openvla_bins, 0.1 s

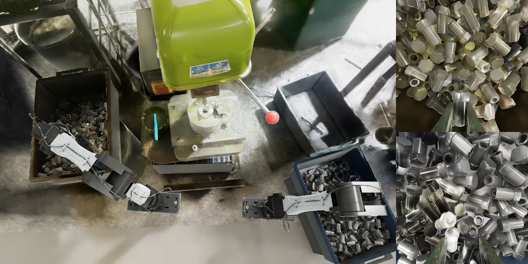R 612 333 1228, 27 31 91, 0 95 -33, 39. L -439 75 1102, 1 19 98, 72 -69 13, 17. Camera 1183, -3 -32 -95

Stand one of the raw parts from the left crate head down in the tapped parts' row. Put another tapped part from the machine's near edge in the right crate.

128 128 128 128 128 128 111 128 128 128 128 128 128 35
